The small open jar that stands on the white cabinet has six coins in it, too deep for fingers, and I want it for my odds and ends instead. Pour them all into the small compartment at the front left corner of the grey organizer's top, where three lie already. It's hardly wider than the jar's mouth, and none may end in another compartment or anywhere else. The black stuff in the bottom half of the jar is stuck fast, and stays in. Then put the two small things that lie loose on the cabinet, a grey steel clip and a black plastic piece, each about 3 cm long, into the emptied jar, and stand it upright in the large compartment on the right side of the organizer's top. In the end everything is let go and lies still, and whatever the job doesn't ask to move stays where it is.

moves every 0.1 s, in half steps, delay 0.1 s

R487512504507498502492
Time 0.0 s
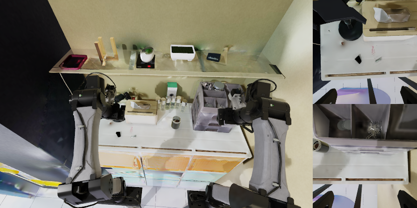C549 R582631341505587549600497494092 L451634348507590542600497491092

R474524505513494502492
R446544513530488505500
R422546523549484505500
R405548534564482508500
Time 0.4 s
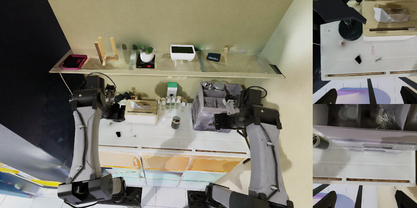C549 R577642340502587549600498498085 L451634348507590542600497491092

R400540549573482510500
R404532562576484512500
R410526565578486514500
R418512565576490515500
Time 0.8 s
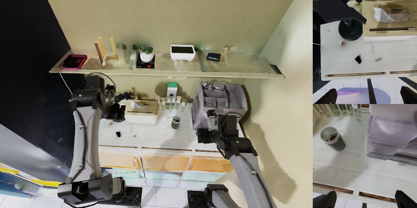C549 R560660340491574567599501512085 L451634348507590542600497491092

R427500563573492515500
R434486561572494514500
R437480558570496515500
R448470559565496515500
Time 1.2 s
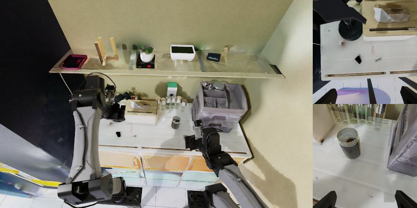C549 R548673344481557580597500522085 L451634348507590542600497491092

R459466562558498516500
R465460562555498516500
R462462556554494515500
R464456563549494513500
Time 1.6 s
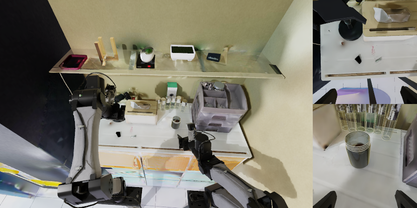C549 R541681350477544587597500526085 L451634348507590542600497491092

R468450576545496512500
R472438569539498512500
R474430559535498510500
R478416546535498510500
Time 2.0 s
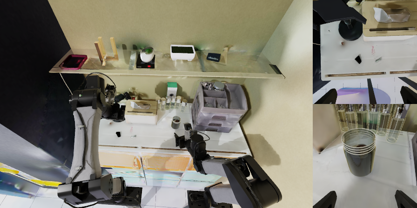C549 R538686357476537590596500526085 L451634348507590542600497491092

R481428535530496508500
R486446522523496506500
R487456518518496505500
R488458517515498504500
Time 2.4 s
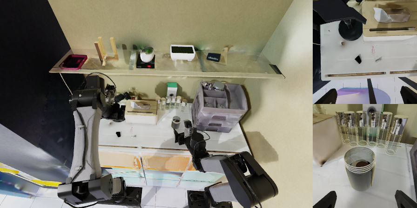C549 R537681360475530592596500526085 L451634348507590542600497491092

R488460517514498503500
R490462515514498503500
R488462517514498503500
R487462515514496503500
R487462515514496503500
R487462515514496503500
R490464515513498502500
R490464515513498502500
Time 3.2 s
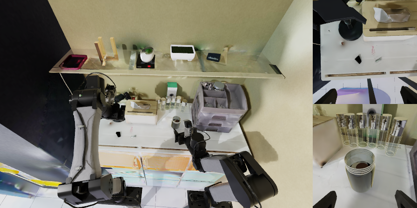C549 R537680360475528592596500526085 L451634348507590542600497491092

R490468513511498503500
R491470511511498503500
R491472511510498502500
R491474511510498502500
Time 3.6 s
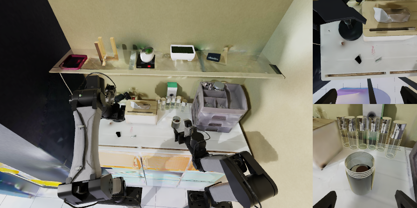C549 R537679360475527593596500527085 L451634348507590542600497491092

R491474511508498503500
R491474511508498503500
R491474511508498503500
R490474510508498503500
R490476510508498503500
R491478508507498502500
R494482506507498502500
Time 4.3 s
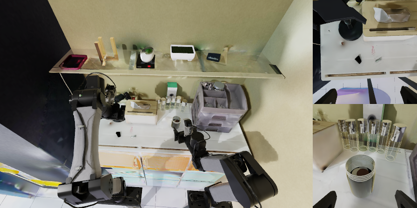C549 R537678361474526593596500527085 L451634348507590542600497491092

R494484506507498502500
R494484506507498502500
R494486506
R494488506
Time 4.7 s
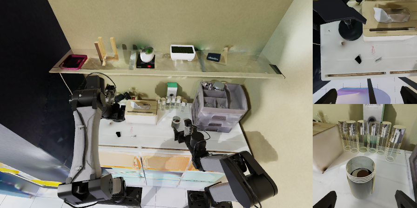C549 R537678361474525593596500527085 L451634348507590542600497491092

R496488504
R496488504
R496488504
R491490514
R488492522506500500500
R480496539506500500500
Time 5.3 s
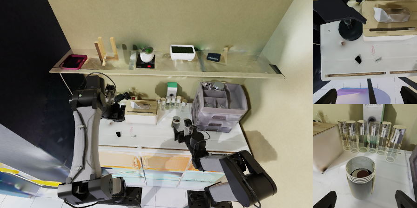C549 R536678362474525593596500527085 L451634348507590542600497491092

R472494552508500500500
R472492558510502502500
R475490558513502502500
R482486545513502502500
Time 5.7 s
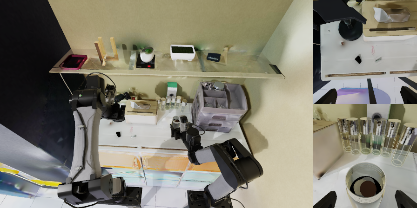C549 R532681370473525593596500528085 L451634348507590542600497491092

R487484535510502502500
R493482521510502502500
R496484513507502502500
R498490507506502500460
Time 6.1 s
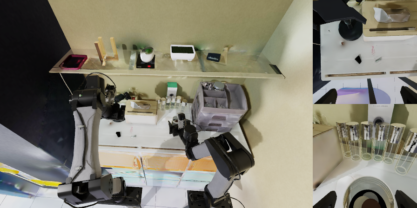C549 R530680374473523593596500528085 L451634348507590542600497491092

R500490506506502500460
R500490506506502500476
R499492504506502500491
R500492506504502501491
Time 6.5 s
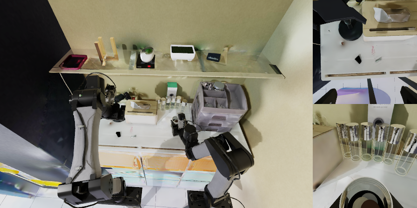C549 R530680374473522594596500528050 L451634348507590542600497491092

R499492504503502500491
R500480500
R501470496
R509446483501504499490
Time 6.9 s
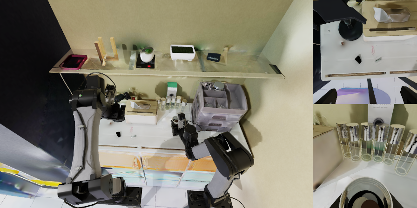C549 R530680374473522594596500528050 L451634348507590542600497491092

R515420472503506500490
R535396450501522499490
R553400431496536496490
R573416418487550493490
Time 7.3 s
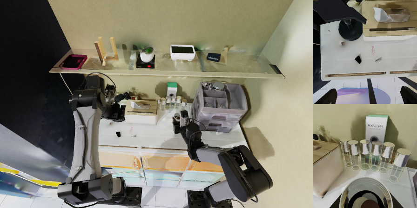C549 R532665369476517596597499524050 L451634348507590542600497491092

R590434415479562490490
R600442422476568487490
R607432429478572488490
R618422438480572488490
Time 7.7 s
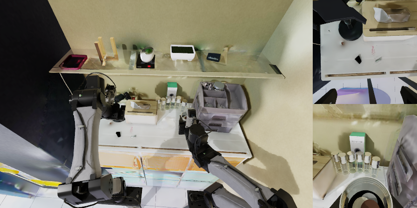C549 R540647358499519598600497501050 L451634348507590542600497491092

R627418444482572487490
R632412455483572486490
R634408462485570487490
R633412471483566486490
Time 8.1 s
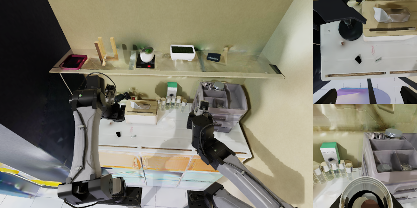C549 R555630353530522593596493471050 L451634348507590542600497491092

R630424476479564481490
R608458485464554468490
R589482491451544455490
R574506498437536444490
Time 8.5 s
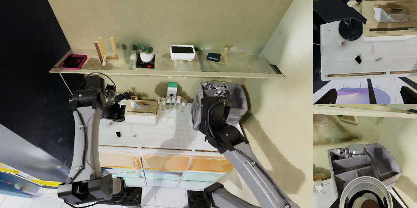C549 R572615353556525579583483446050 L451634348507590542600497491092

R566516500429530435490
R557514498427522434490
R550510497427518434490
R535508493429508435490
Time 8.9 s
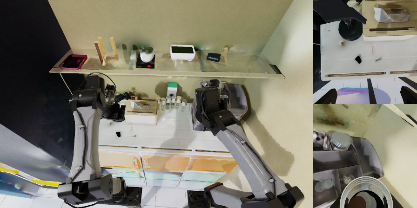C549 R578619358571529564567446449050 L451634348507590542600497491092

R523508495429500438490
R514508497432494441490
R507506504436492445490
R504504516447494454490
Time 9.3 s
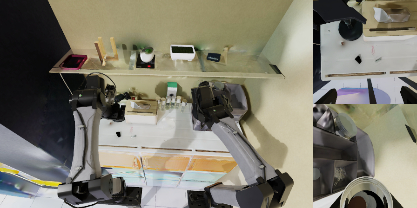C549 R580623360577529557550417474050 L451634348507590542600497491092

R502500528458496463490
R502492531468498470490
R502486531478498474490
R505482520486500480490
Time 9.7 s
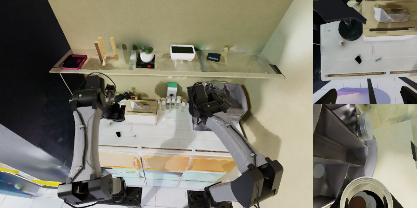C549 R578626366578529556536407498050 L451634348507590542600497491092

R507482513490502484490
R508480506496504487490
R508480500500506492490
R510482496502508493490
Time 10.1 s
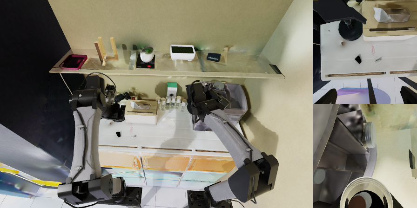C549 R577626368578528556531405505050 L451634348507590542600497491092

R511484495502508493490
R513484493502508493490
R513486493502508493490
R511486492503508494490
